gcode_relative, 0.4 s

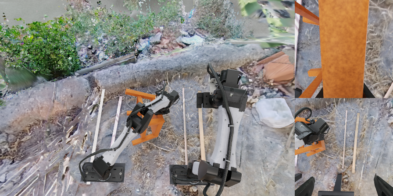R 274 -270 641, 46 1 -89, 1 -100 0, 92. L 417 -54 229, 16 25 -95, 24 -95 -21, 41. Camera -126 -22 1330, 51 4 -86, 3 -100 -2

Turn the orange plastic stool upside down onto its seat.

T2 G91 G1 X-0.4 Y0.4 Z-23.1 A0.9 B0.3 C-0.1 S0.0
